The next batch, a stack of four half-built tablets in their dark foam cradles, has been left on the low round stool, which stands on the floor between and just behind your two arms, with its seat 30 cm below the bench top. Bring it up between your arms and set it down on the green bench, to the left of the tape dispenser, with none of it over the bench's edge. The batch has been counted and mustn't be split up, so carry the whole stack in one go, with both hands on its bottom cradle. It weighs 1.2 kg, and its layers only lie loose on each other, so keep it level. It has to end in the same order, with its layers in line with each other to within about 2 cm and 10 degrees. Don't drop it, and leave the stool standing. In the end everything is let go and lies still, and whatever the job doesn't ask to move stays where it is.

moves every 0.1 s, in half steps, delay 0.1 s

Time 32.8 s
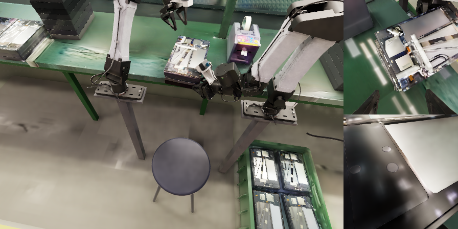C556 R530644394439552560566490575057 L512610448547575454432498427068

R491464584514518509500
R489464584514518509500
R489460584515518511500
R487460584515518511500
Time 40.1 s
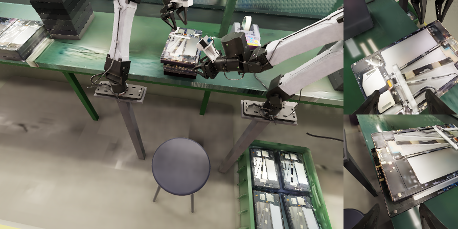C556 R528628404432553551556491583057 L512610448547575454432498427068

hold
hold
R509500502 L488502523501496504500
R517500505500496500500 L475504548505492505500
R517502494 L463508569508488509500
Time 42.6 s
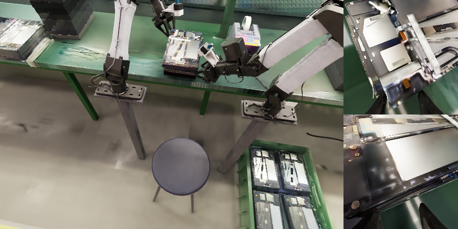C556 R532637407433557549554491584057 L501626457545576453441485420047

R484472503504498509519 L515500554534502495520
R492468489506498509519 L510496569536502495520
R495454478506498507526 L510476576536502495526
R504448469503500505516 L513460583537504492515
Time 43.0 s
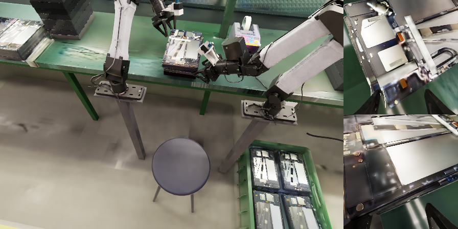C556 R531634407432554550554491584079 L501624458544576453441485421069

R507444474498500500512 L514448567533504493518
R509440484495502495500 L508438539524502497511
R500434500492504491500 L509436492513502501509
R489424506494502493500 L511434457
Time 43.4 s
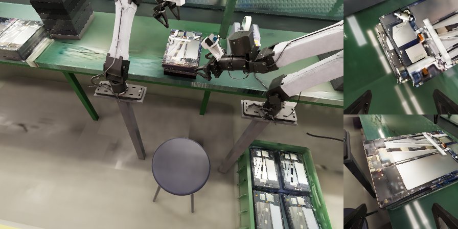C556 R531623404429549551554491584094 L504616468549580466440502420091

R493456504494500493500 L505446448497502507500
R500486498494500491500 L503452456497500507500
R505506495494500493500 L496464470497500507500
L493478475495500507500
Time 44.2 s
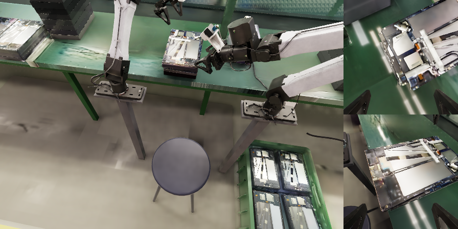C556 R531617404432554550554491584094 L505611465549581468440504420093

R494490501 L494488479493500506500
R498496500 L494496481491500504500
L494500481489500504500
L492500481489500504500
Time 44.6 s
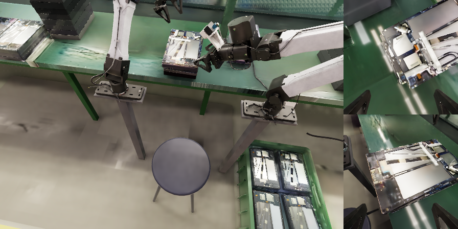C556 R530615404431553550554491584094 L505609464548582470440505420093

L492500481489500504500
L492500481489502504500
L492500481489502504500
L492500481489502504500
L492500481489502504500
L492500483489502504500
L492500483491500504500
L492500483489500504500
R490498492493512508460 L492500483491500504500
R483498485489524517460 L492500483491500504500
R477498480486536523460 L494500483491500504500
R480498490485546526477 L492500483491500504500
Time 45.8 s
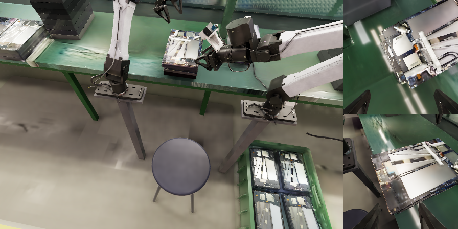C556 R527615401431552550556496582051 L505609464548582470440505420093

R485498499483552528486 L494498483491500504500
R488496502484556530500 L494498483491500504500
R487490505485558534500 L494498483490500502500
R485486505487558535500 L494498483490500502500
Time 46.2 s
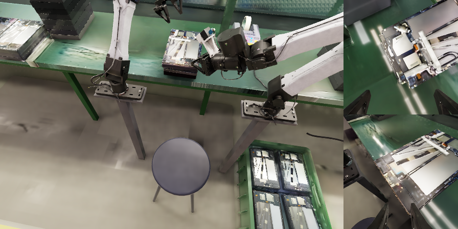C556 R523617396436550558570509571033 L505609464548582470440505420093

R487490507487560533500 L494498483490500502500
R489492508487560533500 L494498483490500502500
R491496508485558534500 L494498483491500504500
R496504509486558532500 L494498483491500504500
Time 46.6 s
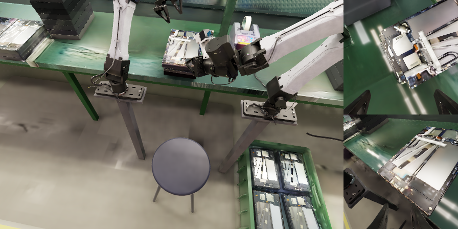C556 R518616394443546568582525552033 L505609464548582470440505420093

R500512508485556528500 L494498483491500504500
R501516506485556526500 L494498483491500504500
R504518507487554525500 L494498483491500504500
R506520507486554523500 L494498483491500504500
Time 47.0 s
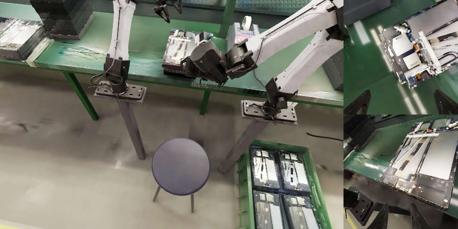C556 R514617393452545575586543529033 L505609464548582470440505420093

R508526509488554521500 L494498483491500504500
R508526509488552521500 L492498483490500502500
R510528508488552519500 L492498483491500504500
R514530507490552519500 L492498483491500504500
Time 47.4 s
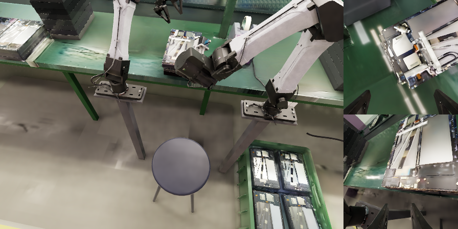C556 R510619393463547580582558504033 L505609464548582469440505420093

R517542511496538509500 L492498483491500504500
R523556514502526500500 L492496483490500502500
R530558518504516491500 L492496483490500502500
R531554522508510488500 L492494483490500502500
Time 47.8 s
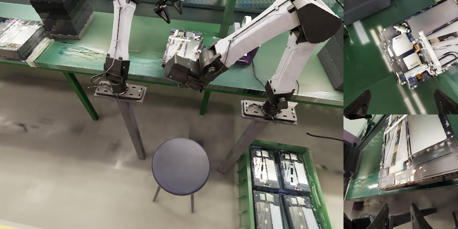C556 R507624393471549582575565487033 L505609464548582469440505420093

R530544526508506490500 L494494483490500502500
R531536530508506488500 L494494483490500502500
R528526535508504488500 L494494481490500502500
R525520534507502486500 L494494481490500502500
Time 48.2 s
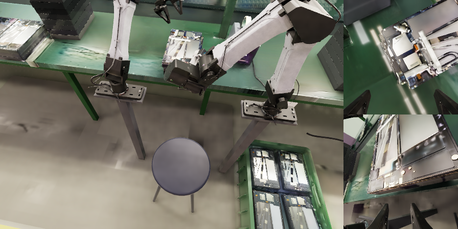C556 R508628395472549583573567485033 L505609464548582469440505420093

R530520535509502484500 L494494481491500504500
R532516536508504482500 L494494481491500504500
R532514534508504482500 L494494481491500504500
R532514534507504482500 L492494483491500504500
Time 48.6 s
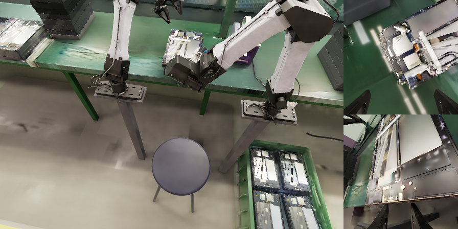C556 R509628399474547584573567485033 L505609464548582469440505420093

R534516528507504484500 L492494483491500504500
R537516531507506484500 L492494483491500504500
R541514530507506482500 L494494481491500504500
R541514532508508482500 L494496481491500504500
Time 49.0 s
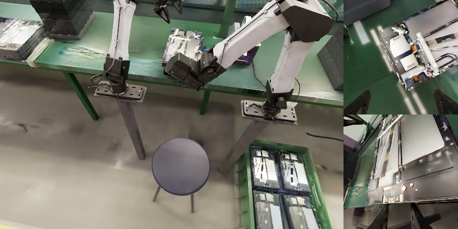C556 R509628401473546584572567486033 L505609464548582469440505420093

R543512532508508482500 L492496481491500504500
R541512528507508482500 L492496481491500504500
R541512528507508482500 L492496481491500504500
R540514524507506482500 L492496481491500504500
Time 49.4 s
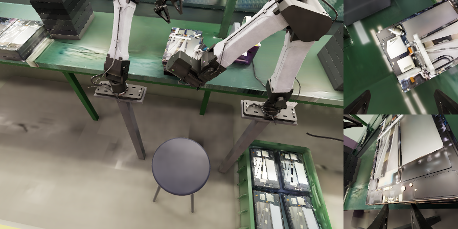C556 R509628403474546585573567486033 L505609464548582469440505420093

R539514522505506483500 L492496481491500504500
R540514524505506485500 L492496481491500504500
R540514524505508483500 L492496481491500504500
R540514524505508485500 L492496481491500504500
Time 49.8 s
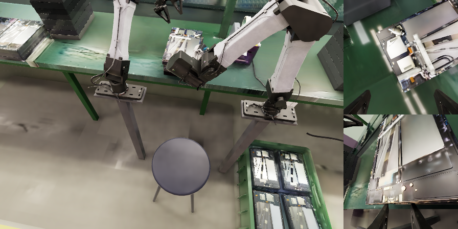C556 R509628403473546585573567487033 L505609464548582469440505420093

R540514524505508483500 L492496481491500504500
R537514523505508485500 L492496481491500504500
R537514519505508483500 L492496481491500504500
R534514517505508485500 L492496481491500504500
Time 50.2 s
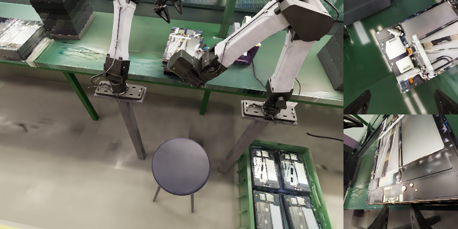C556 R509628404473546585573567487032 L505609464548582469440505420093

R534514517505508485500 L492496481491500504500
R534514517505508485500 L492496481491500504500
R534514517505508485500 L492496481491500504500
R534514517505508485500 L492496481491500504500
R534514517505508485500 L492496481491500504500
R534514517505508485500 L494496481491500504500
R534514517505508485500 L494496481491500504500
R534514517505508485500 L492496481491500504500
R534514517505508485500 L492496481491500504500
R500500500500500500500 L500500500500500500500
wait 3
R503500487500500498506
R503500473500500498506
R506486458506490489523
R510476443510478480520
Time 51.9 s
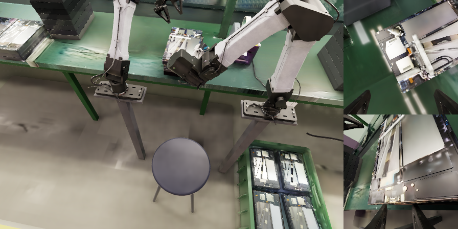C556 R509627403473546585572568487042 L505609464548582469440505420093

R513462446515466472540
R516452458519462472538
R516452470522460469524
R512458469520456467506
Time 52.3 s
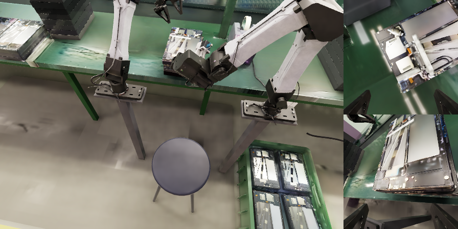C556 R513622398467544583580559500091 L505609464548582469440505420093

R510462467520454467500
R508464468518452468500
R510468469518450468500
R512472471516448468500
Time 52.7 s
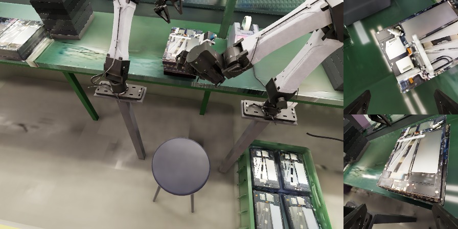C556 R517616397459542581587545520094 L505609464548582469440505420093

R515474474516448468500
R518476478516450468500
R520482479516452468500
R520492479514454468500
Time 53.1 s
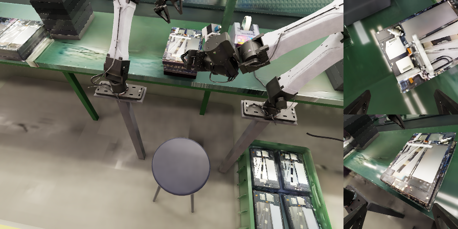C556 R522610396449542575586531541094 L505609464548582469440505420093

R514500479513458473500
R510504480509464476500
R506506480506468480500
R504504481505472485500
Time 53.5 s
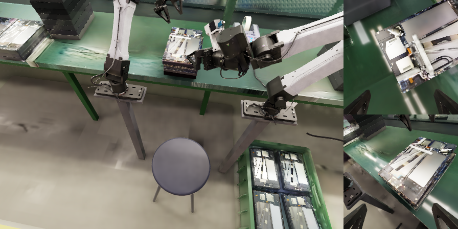C556 R526608396444544570582518555094 L505609464548582469440505420093

R504504481503474487500
R504504481503474487500
R503502483504476489500
R498502482503480493500
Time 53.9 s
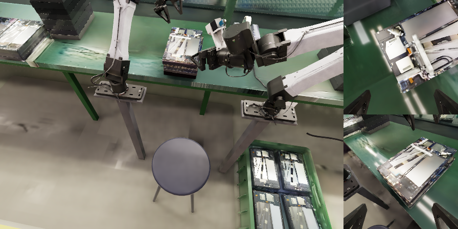C556 R529607396441546566578511562094 L505609464548582469440505420093

R492504481499484496500
R488506480498488498500
R488504482498490500500
R488502484498490500500
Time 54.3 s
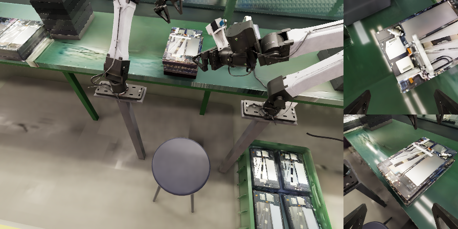C556 R530608396440547565576507565094 L505609464548582469440505420093

R487502484498490502500
R489500488498494502500
R492500491
R492496493
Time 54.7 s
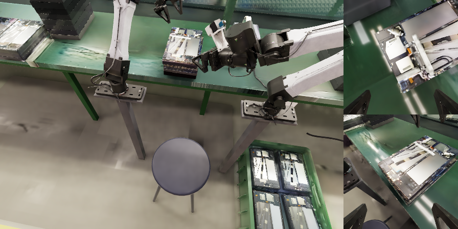C556 R530608395439548563574507566094 L505609464548582469440505420093

R493496495
R496496499
hold
hold
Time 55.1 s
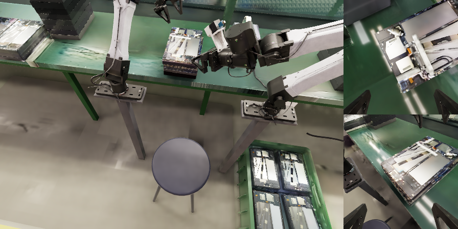C556 R529608394438548562574508567094 L505609464548582469440505420093

hold
hold
hold
hold
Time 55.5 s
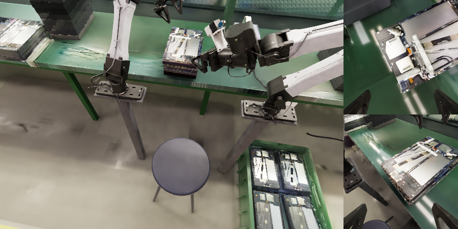C556 R529608394438547562574508567094 L505609464548582469440505420093

hold
hold
hold
hold
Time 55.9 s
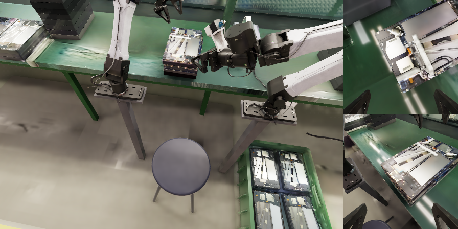C556 R529608394438547562574508567094 L505609464548582469440505420094

hold
hold
hold
hold
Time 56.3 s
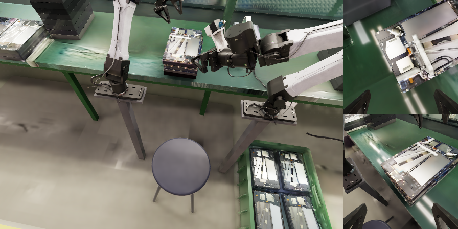C556 R529608394438547562574508567094 L505609464548582469440505420094

done
